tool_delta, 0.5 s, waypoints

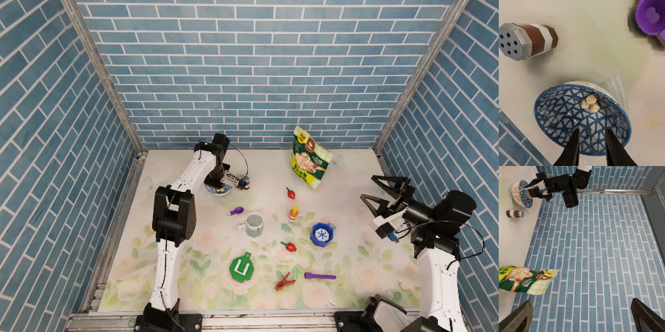R 341 583 396, -79 2 62, -3 -100 -2, 91. L -109 833 589, 3 98 20, -37 19 -91, 26. Camera 916, 1 77 63, 100 -1 0

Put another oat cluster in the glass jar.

R500500500500500500500 L508501532499502499501
